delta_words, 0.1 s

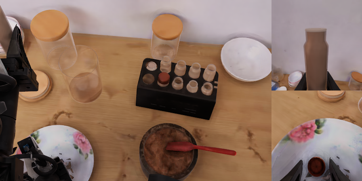R -229 767 211, -34 67 66, 88 -1 47, 45. L -212 401 325, -4 -12 99, 100 -1 4, 29. Camera 799, 0 88 48, 100 0 0

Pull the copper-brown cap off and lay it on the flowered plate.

R up 3 tipaway 0 open 1 L right 0 tipaway 0 close 15
